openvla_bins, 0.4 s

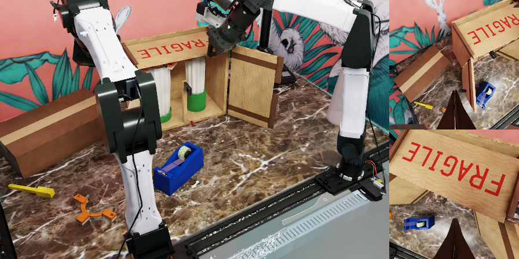R 46 -211 1119, -45 43 79, 67 -42 61, 0. L -217 -163 985, 1 22 98, 100 3 -2, 0. Camera 797, 0 -78 -62

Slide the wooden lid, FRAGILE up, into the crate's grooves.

98 150 127 129 135 121 0 128 128 128 128 128 128 0
